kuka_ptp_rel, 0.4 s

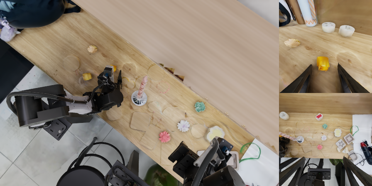R joints -13 78 100 -84 -6 -12, 278 -291 314, 48 0 -88, 1 -100 1, 92. L joints -38 116 35 36 -57 -40, 366 136 17, 83 42 -37, 45 -89 1, 61. Camera 261 -98 868, 11 8 -99, 60 -80 0

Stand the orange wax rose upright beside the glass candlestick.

L: PTP_REL {A1 -0.02, A2 0.31, A3 -0.09, A4 1.10, A5 0.04, A6 0.24}
L: GRIP(60.0)
